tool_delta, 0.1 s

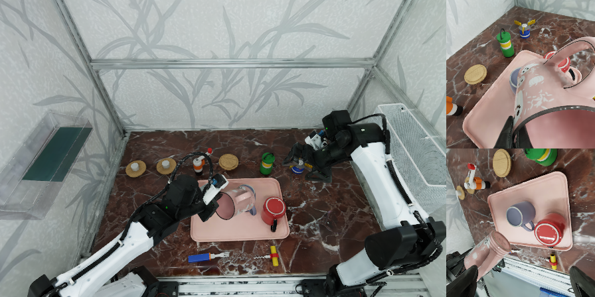R 238 617 422, -51 85 16, 82 53 -19, 95. L -17 673 361, 64 54 55, 59 13 -80, 5. Camera 889, 0 77 64, 100 0 0

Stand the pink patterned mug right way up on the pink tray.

R505508504496502497501 L464493468503465464495
